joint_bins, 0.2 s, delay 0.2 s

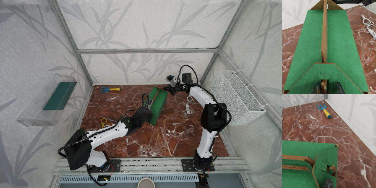R joints 5 114 97 -28 -51 -39, 494 -123 209, 37 82 -44, 91 -41 0, 0. L joints -53 80 50 1 -21 -11, 303 7 200, 78 -43 -45, -48 -88 -1, 22. Camera -133 63 882, 65 0 -76, -1 -100 -1

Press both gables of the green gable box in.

128 128 128 128 128 128 0 128 128 129 127 127 128 64
